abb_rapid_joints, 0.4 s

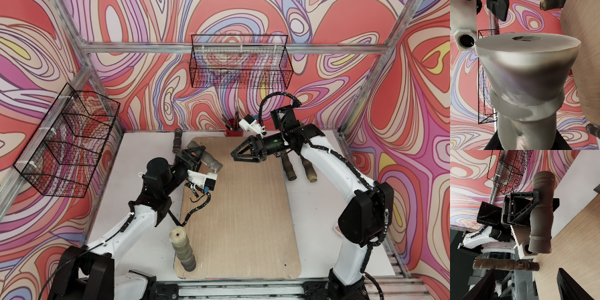R joints 23 108 103 -46 -70 17, 333 14 318, -18 95 -26, 43 -16 -89, 66. L joints -17 73 40 30 21 98, 377 127 281, 79 -61 -6, 3 12 -99, 36. Camera -112 61 894, 63 -2 -78, -2 -100 1
T_ROB_R: MoveAbsJ [23.3,107.9,103.1,-46.3,-70.4,17.5], vmax, fine, tool0;
T_ROB_R: g_MoveTo 65.5;
T_ROB_L: MoveAbsJ [-17.4,73.0,39.7,30.4,21.0,98.4], vmax, fine, tool0;
T_ROB_L: g_MoveTo 36.2;

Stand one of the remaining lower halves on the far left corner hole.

T_ROB_R: g_MoveTo 66.4;
T_ROB_L: MoveAbsJ [-19.5,70.3,43.4,26.5,20.5,102.3], vmax, fine, tool0;
T_ROB_L: g_MoveTo 30.2;
